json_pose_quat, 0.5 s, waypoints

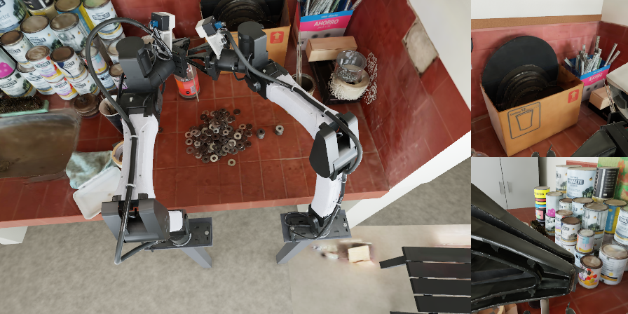R 400 145 393, 29 95 -5, 96 -29 0, 19. L 400 149 439, 86 -51 -6, -52 -86 0, 3. Camera -198 44 902, 47 -1 -88, -5 -100 -2
{"right": {"position": [0.400, 0.145, 0.393], "rotation": [0.410, -0.584, -0.430, -0.553], "gripper": 0.019}, "left": {"position": [0.400, 0.149, 0.439], "rotation": [0.184, 0.701, -0.194, 0.661], "gripper": 0.003}}

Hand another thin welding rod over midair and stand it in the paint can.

{"right": {"position": [0.407, 0.139, 0.393], "gripper": 0.000}, "left": {"position": [0.393, 0.154, 0.439], "rotation": [0.183, 0.701, -0.193, 0.662], "gripper": 0.034}}
